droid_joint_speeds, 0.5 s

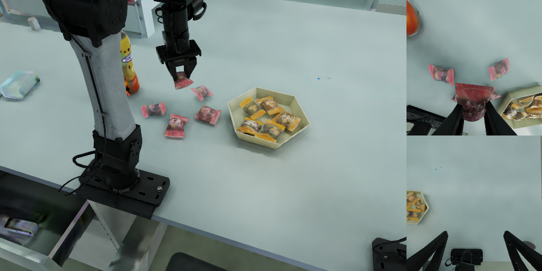R joints -12 76 97 -85 -5 -12, 271 -353 307, 45 1 -89, 2 -100 0, 95. L joints -5 96 72 -65 1 -42, 299 286 97, 1 -1 -100, 61 -79 2, 30. Camera -279 25 551, 64 22 -73, 32 -95 -1

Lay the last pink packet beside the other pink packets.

[0.00, 0.00, 0.00, 0.00, 0.00, 0.00, 0.00, 0.19, 0.34, -0.06, 0.40, 0.00, -0.01, 0.70]
